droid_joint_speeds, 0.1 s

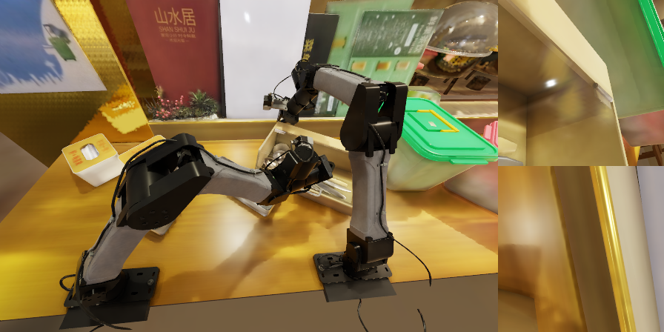R joints 7 130 121 -59 -17 -71, 521 -191 121, 31 34 -89, 95 -20 26, 0. L joints -69 132 89 34 -4 -65, 249 -296 149, 42 -89 -17, -34 -33 88, 0. Camera -76 -3 543, 65 -7 -76, -8 -100 3

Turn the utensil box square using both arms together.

[-0.01, 0.02, 0.05, -0.01, -0.01, -0.02, 1.00, 0.01, 0.00, -0.01, 0.05, 0.01, 0.00, 1.00]
